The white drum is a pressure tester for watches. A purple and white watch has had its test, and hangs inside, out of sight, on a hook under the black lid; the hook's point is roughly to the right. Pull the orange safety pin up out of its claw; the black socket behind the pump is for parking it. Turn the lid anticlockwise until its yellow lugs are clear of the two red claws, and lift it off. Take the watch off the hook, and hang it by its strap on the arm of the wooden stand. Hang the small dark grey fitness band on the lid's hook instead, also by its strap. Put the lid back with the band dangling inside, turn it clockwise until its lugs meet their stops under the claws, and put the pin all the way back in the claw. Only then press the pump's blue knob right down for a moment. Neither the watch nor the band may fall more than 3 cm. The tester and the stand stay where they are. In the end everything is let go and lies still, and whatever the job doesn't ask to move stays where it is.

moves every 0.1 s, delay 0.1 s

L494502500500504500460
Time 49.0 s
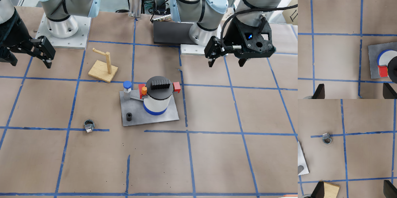C560 R429622342502600506400502504088 L567622350506600499400506497089

L488504500500509500460
L474509499501519500460
L462514499501527501490
L451518499501535501472
L444521499502540501489
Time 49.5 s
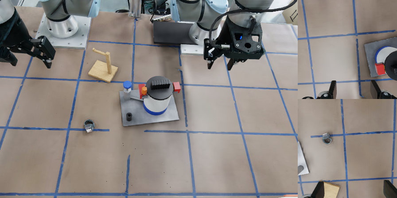C560 R429622342502600506400502504088 L561624350505600499401506510052

L439522499502543501495
L437523499502545501500
L436523499502546502500
L435524499502546502500
L435524499501547502500
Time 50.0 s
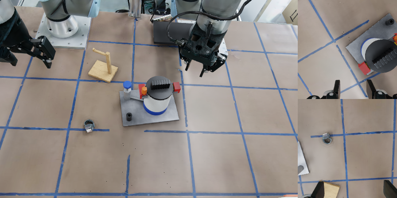C560 R429622342502600506400502504088 L544630350504600499415504552044

L435523499501547501500
L434522498501547501500
L434522499501547501500
L437522499501545501500
L439522499501543502500
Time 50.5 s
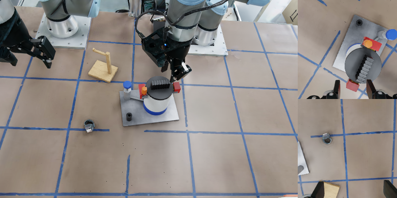C560 R429622342502600506400502504088 L524637350502600499450502586044

L450526499501535501500
L461529499501527501500
L474533499501518501500
L484536499500511500500
L492529500500506500500
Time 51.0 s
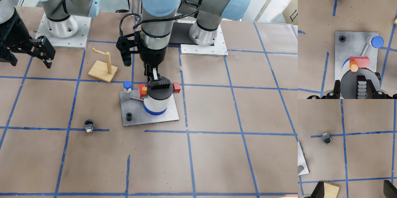C560 R429622342502600506400502504088 L510645350500600500482500598044

L496520500
L498512500
L499506500
L500503500
hold
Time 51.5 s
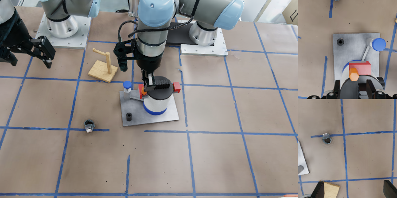C560 R429622342502600506400502504088 L509651350500600500486500599044

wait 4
L499508501
L498516502
L497524502
L497530502
L498531502
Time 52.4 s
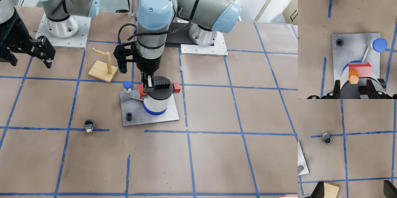C560 R429622342502600506400502504088 L508654351500600500486500599044

L499530501
L499522501
L500514501
L500508500500499500460
L500504500500499500460
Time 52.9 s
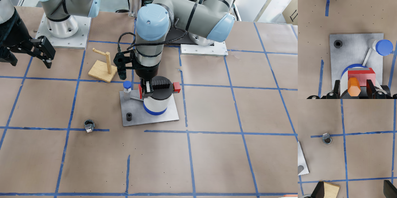C560 R429622342502600506400502504088 L508662351500600500486500599044

L500502500500499500460
hold
L500500500500500500473
L500500500501500500481
L500500500501500500481
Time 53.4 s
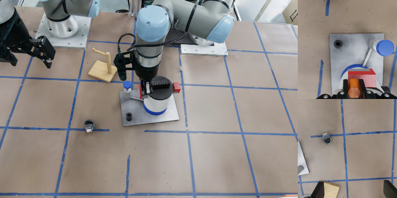C560 R429622342502600506400502504088 L508663351500600500485500599019

L500500500501500500481
hold
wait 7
L500491500
L500482500
L500469500
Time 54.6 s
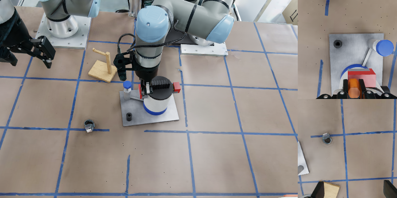C560 R429622342502600506400502504088 L508663351501600500485500599019

L500458500
L496457497
L492460494
L480473483
L468485473
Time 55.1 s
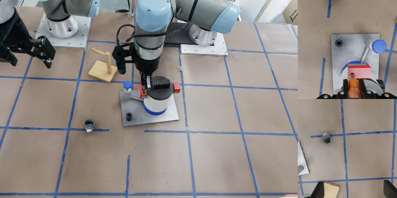C560 R429622342502600506400502504088 L507653350501600501485499599019

L463500469
L462512467
L470530474
L478545481
L486564488
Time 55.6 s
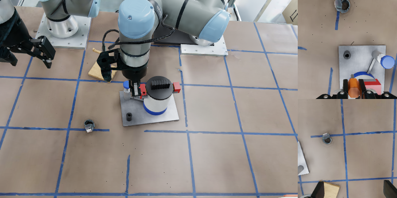C560 R429622342502600506400502504088 L498654342501600501485499599019

L492577494
L496575498
L498567500
L499547500
L499530501
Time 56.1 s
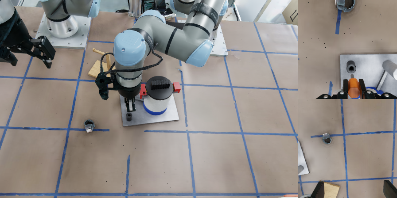C560 R429622342502600506400502504088 L495674340500600500485500599019

L499516500
L500508500
L500503500
hold
hold
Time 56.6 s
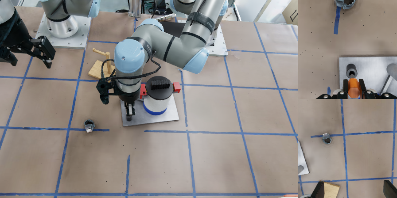C560 R429622342502600506400502504088 L495680340500600500485500599019

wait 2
L500503500
L500506500
L500511500
L500515500
L500519500
L500521500
L500522500
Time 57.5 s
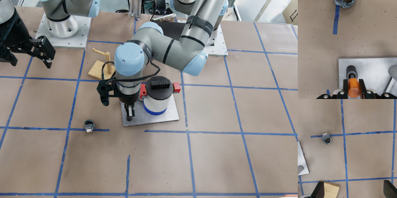C560 R429622342502600506400502504088 L495683340500600501485500599019

L500523500
L500517500
L500512500
L500507500500500500525
L500503500500500500525
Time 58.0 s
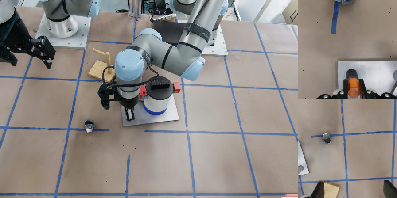C560 R429622342502600506400502504088 L495689340500600501485500599019

L501502500500500500525
L501501500500500500525
L501500500500500500514
hold
hold
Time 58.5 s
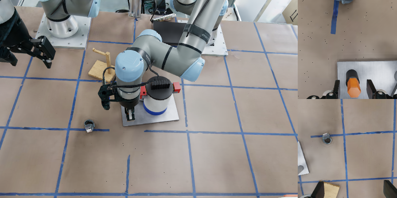C560 R429622342502600506400502504088 L495690340500600501485499599044

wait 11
L499489499
L499479499
L499456499
L500436500
L501421501
L503412503
L511418509
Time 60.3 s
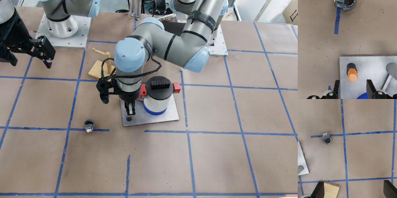C560 R429622342502600506400502504088 L495676340500600501485499599044

L519426514
L535444524
L549459532
L562476541
L570488548
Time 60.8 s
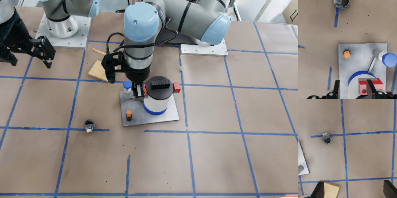C560 R429622342502600506400502504088 L503655345500600500485500599044

L565495545
L557499539
L539501528
L525502518
L513502510
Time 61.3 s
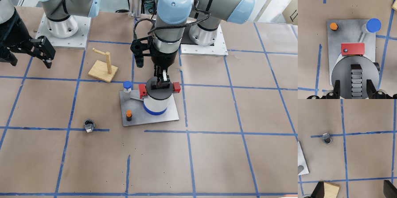C560 R429622342502600506400502504088 L521653357500600500485500599044

L507502505
L503502502
L502501501
hold
hold
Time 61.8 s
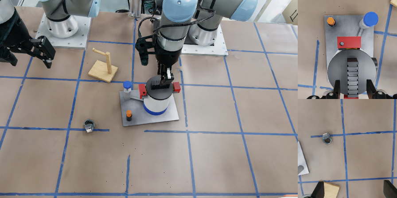C560 R429622342502600506400502504088 L523653358500600500485500599044

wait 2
L499508500
L499516500
L499524500
L499530500
L499531500
L499530500
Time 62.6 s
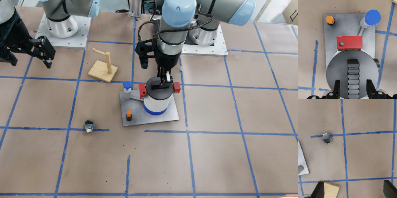C560 R429622342502600506400502504088 L523658358500600500485500599044

L499522500
L499515501
L499509501500500500460
L499505501500500500460
L499503500500500500460
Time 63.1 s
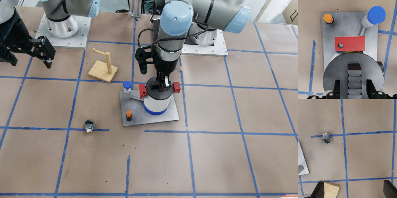C560 R429622342502600506400502504088 L523664358500600500485500599044

hold
L499501500500500500473
L499501500500500500479
L500501500500500500479
L500501500500500500479
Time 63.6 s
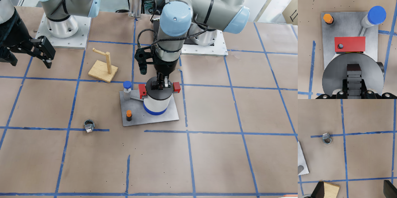C560 R429622342502600506400502504088 L523664358500600500485500599021

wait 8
L500501500500495500490
L500500500500490500490
L500500500500484500490
L500500500500479500490
R503502499498496497500 L500500500500475500490
R507503499497492493500 L500500500500473500490
R514506498493485486500 L500500501500472500490
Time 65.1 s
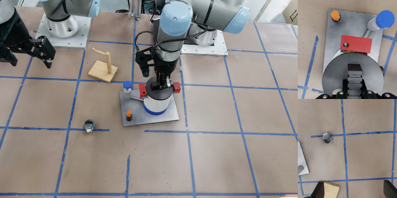C560 R429622342502600505400502503088 L523664358500600500469500595021

R520508497491478480500 L499500501500471500490
R524510497488473475500 L499500501500471500490
R527512496487470472500 L499500500500471500490
R529512496485468471500 L500500500500471500490
R530512496485467470500 L500500500500471501490
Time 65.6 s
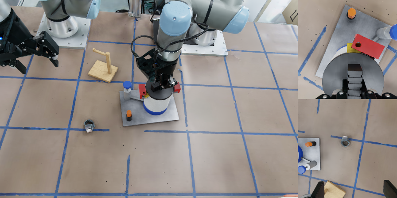C560 R435625341523597499405522479088 L523664358501600500442501581021

R530512496485467469500 L500499500500471501490
R530511496485467469500 L500499500500471501490
R530511496485467469500 L500499500500473500490
R530512496485467469500 L500499500500475500490
R530512496485467469500 L500493500500482500490
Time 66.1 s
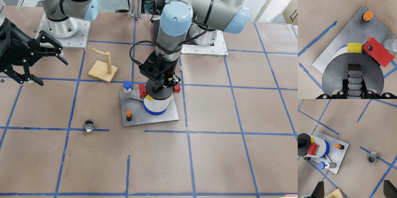C560 R445628340553585498429543444088 L523664358500600500420500561021

R529512497485467468500 L500487500500488500490
R529512497485467468500 L500475500500493500490
R529511496485467468500 L499464500500496500490
R529511496485467468500 L499451500500500500490
R528511496485467469500 L499441499500502500490
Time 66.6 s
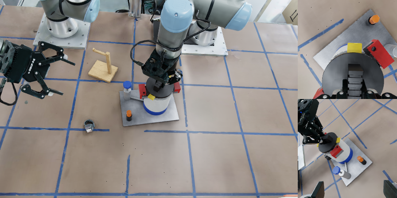C560 R454632339576564510470549418088 L523660359501600500413500550021

R529511496485467469500 L499432499500505501490
R529512497485467469500 L499427499500507501490
R529512497485467468500 L493430500500509501490
R528512497485467468500 L486434500500511500490
R528512497485467468500 L471445500499514500490
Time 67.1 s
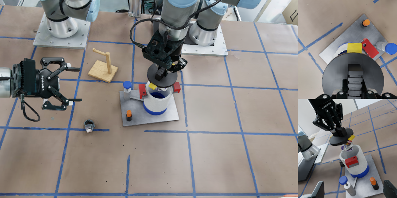C560 R462636338586540531515537408088 L523641358500600501416500554021

R528512498486467468500 L457455499499516500490
R528512499486468469500 L444465499499519500490
R528511501487469471500 L436471498500520500490
R528509506490476477500 L440477498500519500490
R528507511493482483500 L446482499500517500490
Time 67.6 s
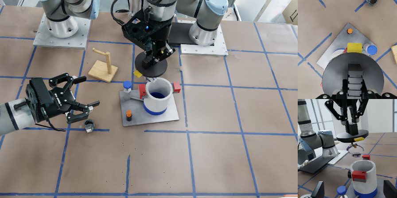C560 R471639337581520555554512417088 L510628358500600500426500568021

R529505518496489489500 L462487499500512500490
R531503522498494494500 L476492500500507500490
R524502519499497497500 L487495500500504500490
R517501514 L493497500
R510499508 L497498500
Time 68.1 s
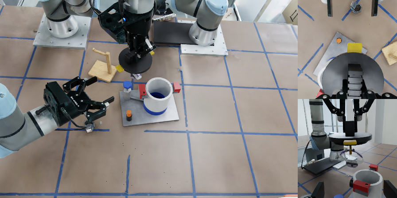C560 R479641342576514564564501423088 L499625358500600500435500576021

R505499504 L498498500
R502499502 L499498499
hold
hold
hold
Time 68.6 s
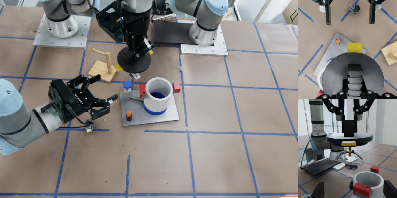C560 R481641344576514564565501424088 L498624358500600500435500576021

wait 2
R508499507501501501500
R516499514502502502500
R530497526504503504500
R542496536506505505500
R545497538506504505500
R544497538506504504500
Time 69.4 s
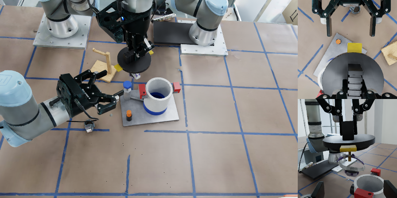C560 R487640349577514563563504422088 L498624358500600500435500576021

R539498533504503503500
R534499529503502502500
R524500521
R516500514
R509500508500500500460
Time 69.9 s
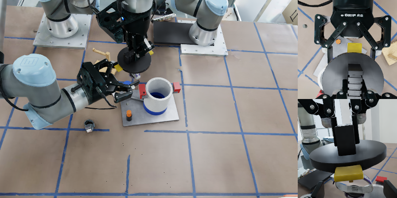C560 R499639358578514561560509421088 L498624358500600500435500576021

R504500504500500500460
R502500502500500500460
hold
R500500500500500500460
R500500499500500500460
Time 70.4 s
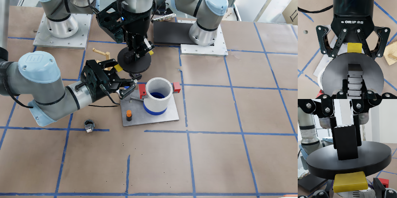C560 R500639359578514561560509421062 L498624358500600500435500576021

R500500499500500500460
R500500499500500500460
R499500499500500500460
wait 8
R501497500
R501494501
R501491500
R501488500
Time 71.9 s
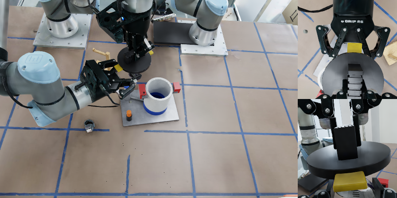C560 R500639359578514561560510421060 L498624358500600500435500576021

R493489495
R486491489
R477494482
R470497476
R463499471
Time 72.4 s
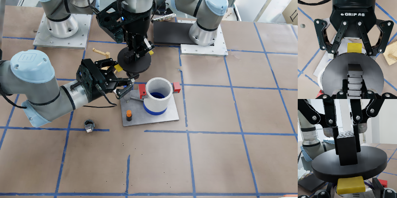C560 R497636357578514561560510421060 L498624358500600500435500576021

R457500468
R456503479499501500490
R456506491499502500490
R456512517498504500490
R455517539497506500490
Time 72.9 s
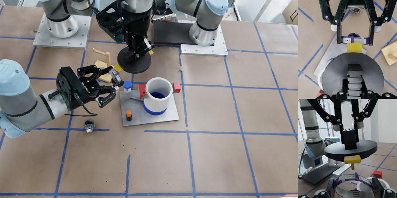C560 R485637350579514560560509420060 L498624358500600500435500576021

R453521558496508500490
R452524571496509501490
R450527579496510501490
R450528583496511501490
R449529584495511501490
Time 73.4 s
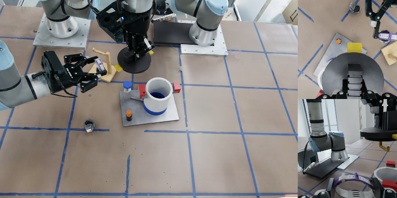C560 R470643367583516553553507415060 L498624358500600500435500576021

R450529585495511500490
R450529585495511500490
R450529585495511500490
R454529579496510501490
R458528573496509501490
